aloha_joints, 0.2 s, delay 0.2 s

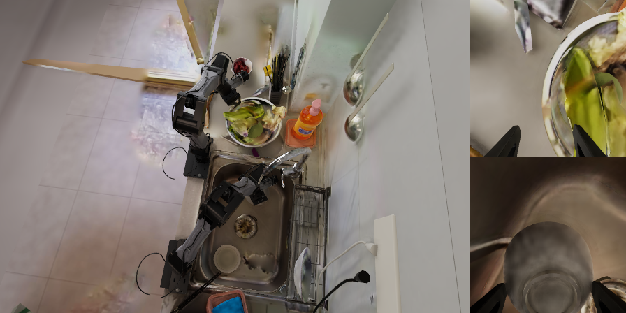R joints 57 140 83 -19 8 25, 267 142 95, 23 12 -97, 51 -86 1, 90. L joints 81 81 55 -48 26 40, 113 502 318, 45 16 -88, 57 -81 15, 56. Camera 203 -189 1428, -5 35 -94, 99 14 0
[1.408, 1.414, 0.952, -0.831, 0.453, 0.700, 0.61, 0.989, 2.441, 1.443, -0.329, 0.132, 0.432, 0.97]

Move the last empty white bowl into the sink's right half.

[1.408, 1.414, 0.952, -0.831, 0.453, 0.700, 0.62, 0.913, 2.377, 1.282, -0.252, 0.140, 0.461, 0.53]
